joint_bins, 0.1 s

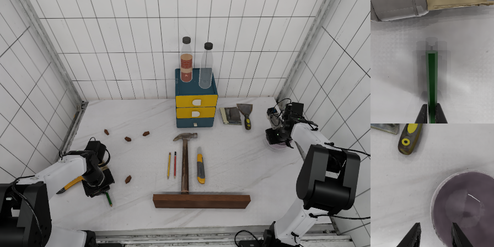R joints -16 101 72 -31 -5 -26, 422 -412 90, 49 -5 -87, 15 -98 14, 36. L joints 0 84 44 -51 0 -32, 217 301 22, -1 0 -100, 52 -86 0, 7. Camera -93 -14 805, 64 -1 -77, -2 -100 0

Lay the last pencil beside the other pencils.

128 128 128 128 128 128 99 128 126 132 122 128 128 0
